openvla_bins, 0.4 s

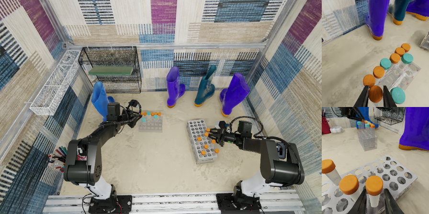R 271 146 891, -86 -14 49, 43 -71 55, 27. L -128 48 925, 62 -18 77, 72 52 -46, 20. Camera 889, -1 -62 -78

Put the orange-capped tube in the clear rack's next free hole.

128 128 128 128 128 128 75 128 128 128 128 128 128 51
